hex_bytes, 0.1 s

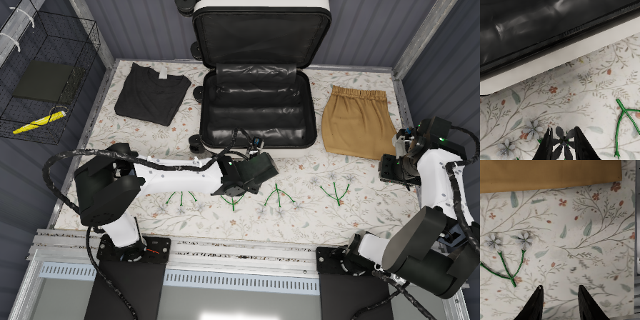R 419 745 344, 5 97 23, 97 0 -23, 34. L 25 779 371, 17 82 55, 93 6 -37, 22. Camera 862, 0 88 47, 100 0 0

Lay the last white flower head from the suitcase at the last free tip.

800800800800800800A147B180B83C7FF82D7FACDE
